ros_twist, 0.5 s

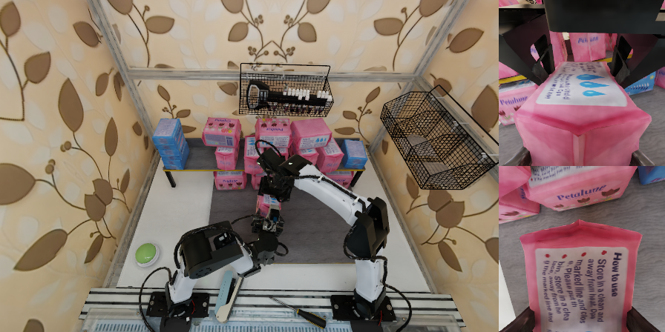R 345 -8 157, 27 14 -95, -13 -97 -18, 66. L 296 3 124, 100 -9 -3, -9 -98 -18, 66. Camera -123 69 882, 64 1 -77, 1 -100 0

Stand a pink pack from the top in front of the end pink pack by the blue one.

right_twist: {linear: {x: 0.003, y: -0.001, z: 0.001}, angular: {x: 0.00, y: -0.01, z: 0.00}}
right_gripper: {position: 0.026}
left_twist: {linear: {x: 0.001, y: -0.001, z: 0.004}, angular: {x: -0.01, y: -0.01, z: 0.02}}
left_gripper: {position: 0.093}
